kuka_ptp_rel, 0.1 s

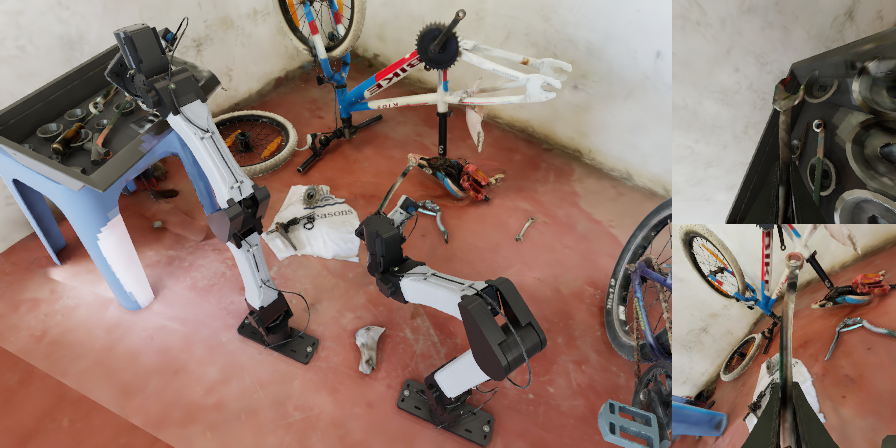R joints 59 75 39 23 36 44, 287 72 228, 91 37 -18, 20 -78 -59, 13. L joints 71 101 150 -64 4 59, 147 601 538, 38 89 -25, 41 -40 -82, 11. Camera -431 -162 983, 62 30 -72, 43 -90 -1

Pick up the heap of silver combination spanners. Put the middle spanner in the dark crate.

R: PTP_REL {A1 0.67, A2 -0.01, A3 -0.16, A4 0.81, A5 0.53, A6 0.10}
R: GRIP(0.0)
L: PTP_REL {A1 0.29, A2 0.05, A3 -0.82, A4 -0.05, A5 0.15, A6 0.86}
L: GRIP(0.0)
